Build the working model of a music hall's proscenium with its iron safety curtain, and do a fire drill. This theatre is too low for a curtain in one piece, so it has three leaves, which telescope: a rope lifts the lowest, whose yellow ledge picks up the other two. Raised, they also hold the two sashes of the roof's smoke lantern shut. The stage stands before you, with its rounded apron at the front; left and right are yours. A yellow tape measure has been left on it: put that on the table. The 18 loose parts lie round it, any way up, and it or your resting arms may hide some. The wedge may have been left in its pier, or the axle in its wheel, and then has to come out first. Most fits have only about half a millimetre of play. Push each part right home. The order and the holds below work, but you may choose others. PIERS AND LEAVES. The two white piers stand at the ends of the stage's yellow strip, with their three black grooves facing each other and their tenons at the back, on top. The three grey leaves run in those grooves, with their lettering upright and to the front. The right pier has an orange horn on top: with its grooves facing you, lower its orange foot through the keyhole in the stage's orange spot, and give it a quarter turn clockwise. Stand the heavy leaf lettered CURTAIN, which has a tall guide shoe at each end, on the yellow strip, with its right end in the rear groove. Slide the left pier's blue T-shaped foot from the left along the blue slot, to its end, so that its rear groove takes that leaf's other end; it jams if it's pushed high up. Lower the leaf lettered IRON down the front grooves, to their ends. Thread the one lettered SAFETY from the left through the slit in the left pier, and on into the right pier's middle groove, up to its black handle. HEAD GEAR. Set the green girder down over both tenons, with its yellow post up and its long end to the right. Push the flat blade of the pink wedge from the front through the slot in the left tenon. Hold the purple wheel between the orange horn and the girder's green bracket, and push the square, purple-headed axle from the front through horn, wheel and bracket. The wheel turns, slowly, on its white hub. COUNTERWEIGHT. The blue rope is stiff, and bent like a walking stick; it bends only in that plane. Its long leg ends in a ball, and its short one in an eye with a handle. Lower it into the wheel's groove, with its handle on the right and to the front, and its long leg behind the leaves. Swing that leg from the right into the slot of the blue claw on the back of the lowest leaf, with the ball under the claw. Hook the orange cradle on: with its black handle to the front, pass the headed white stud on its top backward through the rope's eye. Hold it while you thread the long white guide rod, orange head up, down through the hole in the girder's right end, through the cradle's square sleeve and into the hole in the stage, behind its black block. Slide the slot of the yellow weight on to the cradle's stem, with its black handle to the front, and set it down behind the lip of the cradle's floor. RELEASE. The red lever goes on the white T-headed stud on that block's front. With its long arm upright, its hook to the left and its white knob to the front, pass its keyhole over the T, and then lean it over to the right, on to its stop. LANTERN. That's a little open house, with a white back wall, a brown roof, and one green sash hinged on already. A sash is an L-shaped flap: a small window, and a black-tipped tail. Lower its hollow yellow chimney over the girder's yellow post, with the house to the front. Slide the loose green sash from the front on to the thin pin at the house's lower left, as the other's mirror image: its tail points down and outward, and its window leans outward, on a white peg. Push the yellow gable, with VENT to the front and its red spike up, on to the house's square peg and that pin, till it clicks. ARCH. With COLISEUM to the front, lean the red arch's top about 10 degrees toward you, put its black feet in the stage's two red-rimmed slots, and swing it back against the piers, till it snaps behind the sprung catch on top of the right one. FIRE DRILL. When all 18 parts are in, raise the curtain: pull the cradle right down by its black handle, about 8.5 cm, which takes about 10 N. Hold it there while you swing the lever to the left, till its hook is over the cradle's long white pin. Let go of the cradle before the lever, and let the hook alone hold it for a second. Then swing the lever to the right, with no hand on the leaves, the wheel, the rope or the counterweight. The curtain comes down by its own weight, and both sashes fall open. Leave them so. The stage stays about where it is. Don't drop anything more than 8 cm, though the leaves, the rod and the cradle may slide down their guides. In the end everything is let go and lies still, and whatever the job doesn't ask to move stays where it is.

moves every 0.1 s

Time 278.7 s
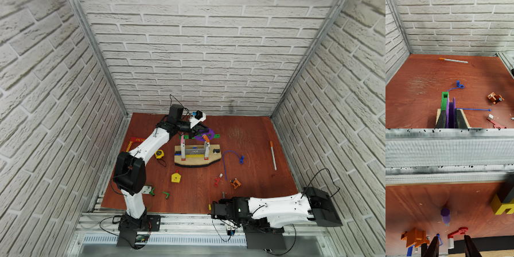C552 R546717300499591542400499500029 L524656373596527504504501400010

R506502501500499497500
R504500500
R502500500
hold
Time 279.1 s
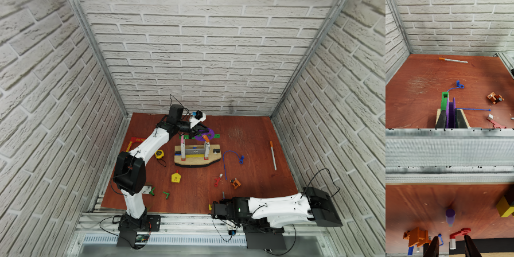C552 R548717300500590543400501499029 L524656373596527504504501400010

hold
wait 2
R500507503500501502500
R500513506500501503500
R499513506500501504500
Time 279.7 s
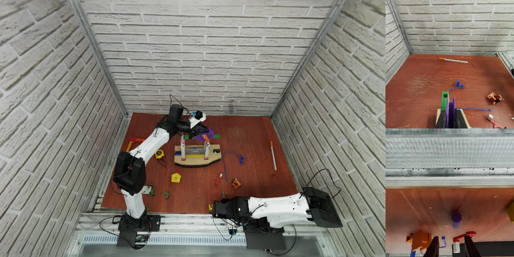C552 R550720301502590543400502501029 L524656373596527504504501400010

R494511505500500506500
R489509505500499507500
R490507504500499506500
R490506503499499505500
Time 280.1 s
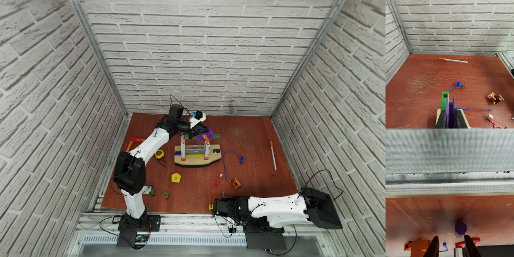C552 R550723303501590543400500501029 L524656373596527504504501400010

R490506503499499505500
R491507502499499504500
R493509502499499503500
R492508501
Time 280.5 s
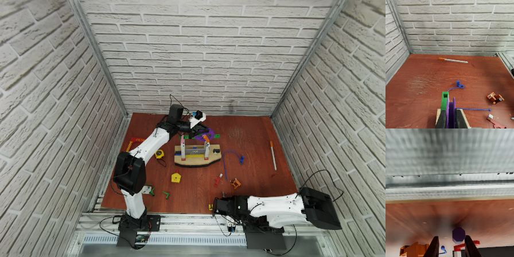C552 R550725304499590543400499501029 L524656373596527504504501400010

R492507502
R492504501499499503500
R493503500
R494502499
